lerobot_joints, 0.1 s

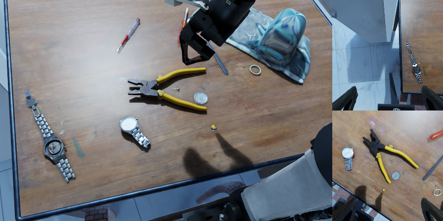R joints -1 95 94 -81 -8 -39, 322 -210 202, 14 14 -98, 63 -77 -2, 93. L joints 14 78 98 -84 5 10, 273 280 300, 44 2 -90, 4 -100 0, 93. Camera 41 -21 542, 41 -22 -89, -26 -96 12
{"right_j1.pos": -0.7, "right_j2.pos": 94.8, "right_j3.pos": 94.0, "right_j4.pos": -81.3, "right_j5.pos": -7.9, "right_j6.pos": -39.2, "right_grip.pos": 100, "left_j1.pos": 13.6, "left_j2.pos": 77.6, "left_j3.pos": 97.7, "left_j4.pos": -84.5, "left_j5.pos": 5.1, "left_j6.pos": 10.3, "left_grip.pos": 100}

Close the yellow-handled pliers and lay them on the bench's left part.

{"right_j1.pos": 8.0, "right_j2.pos": 107.3, "right_j3.pos": 95.3, "right_j4.pos": -76.9, "right_j5.pos": -2.2, "right_j6.pos": -60.6, "right_grip.pos": 100, "left_j1.pos": 13.6, "left_j2.pos": 77.6, "left_j3.pos": 97.7, "left_j4.pos": -84.5, "left_j5.pos": 5.1, "left_j6.pos": 10.3, "left_grip.pos": 100}
